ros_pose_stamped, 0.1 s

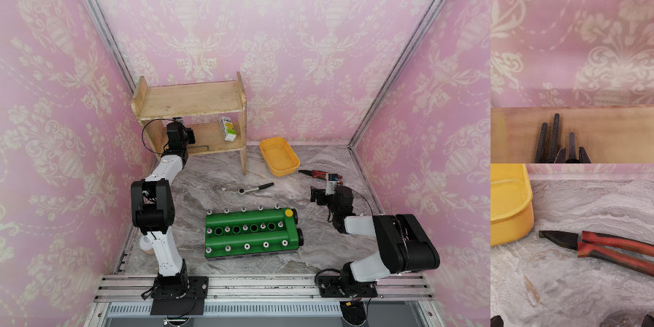R 380 -289 89, 90 3 -44, 2 -100 -2, 95. L 596 348 256, 95 14 -27, 15 -99 2, 10. Camera -122 66 885, 63 0 -77, 0 -100 0
right_pose: {position: {x: 0.3798, y: -0.2892, z: 0.0888}, orientation: {x: -0.849, y: -0.005, z: -0.529, w: 0.015}}
right_gripper: {position: 0.0948}
left_pose: {position: {x: 0.5958, y: 0.3479, z: 0.2564}, orientation: {x: -0.795, y: -0.064, z: -0.602, w: 0.038}}
left_gripper: {position: 0.0101}

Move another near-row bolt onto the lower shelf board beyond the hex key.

right_pose: {position: {x: 0.3799, y: -0.2892, z: 0.0889}, orientation: {x: -0.848, y: -0.005, z: -0.529, w: 0.015}}
left_pose: {position: {x: 0.6081, y: 0.3528, z: 0.2553}, orientation: {x: -0.796, y: -0.055, z: -0.602, w: 0.041}}
left_gripper: {position: 0.0000}
